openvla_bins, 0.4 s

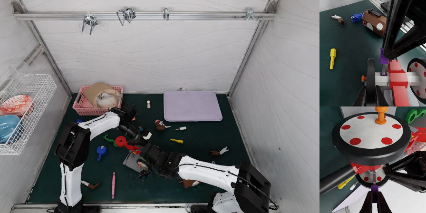R -23 219 815, -22 -4 98, -73 -66 -19, 10. L -62 196 867, 75 63 20, -44 70 -56, 12. Camera 900, 0 -65 -76

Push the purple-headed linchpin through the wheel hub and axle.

128 129 128 128 128 128 0 129 127 129 129 129 127 0
